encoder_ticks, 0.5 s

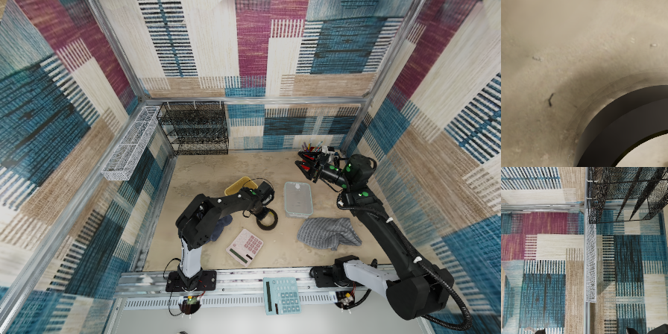R joints 11 63 58 5 -41 90, 327 -131 398, 61 79 -1, -2 0 -100, 44. L joints -47 110 72 -35 0 1, 285 8 38, 19 -21 -96, -72 -69 1, 18. Camera -113 56 901, 63 -1 -78, -2 -100 -1
2176,2763,2708,2107,1578,3072,44,1514,3296,2871,1650,2045,2057,18

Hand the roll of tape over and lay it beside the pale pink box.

2176,2763,2708,2107,1578,3072,45,1510,3308,2853,1648,2039,2057,0
